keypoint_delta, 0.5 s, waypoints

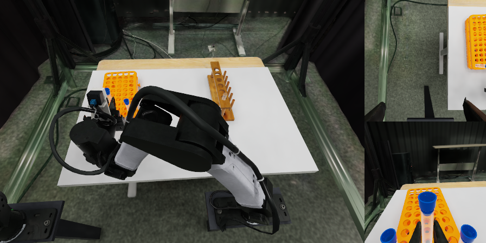R -207 432 364, -7 1 100, 100 4 7, 12. L -474 255 308, -1 90 44, 100 -3 8, 92. Camera 551, 3 83 56, 100 -3 0

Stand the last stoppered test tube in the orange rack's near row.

R501532499512503501488500499 L500500500505499501496500500
